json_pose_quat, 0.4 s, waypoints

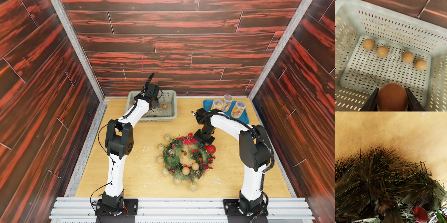R 296 -125 67, -18 16 -97, -61 -79 -2, 0. L 556 172 140, 63 10 -77, 29 -95 12, 38. Camera -126 55 892, 64 1 -77, 0 -100 -1
{"right": {"position": [0.296, -0.125, 0.067], "rotation": [0.046, -0.940, 0.319, 0.110], "gripper": 0.000}, "left": {"position": [0.556, 0.172, 0.140], "rotation": [0.007, 0.927, 0.159, 0.339], "gripper": 0.038}}

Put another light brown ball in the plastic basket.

{"right": {"position": [0.297, -0.129, 0.038], "rotation": [0.029, -0.942, 0.317, 0.109], "gripper": 0.001}, "left": {"position": [0.628, 0.172, 0.092], "rotation": [0.042, 0.914, 0.122, 0.385], "gripper": 0.032}}
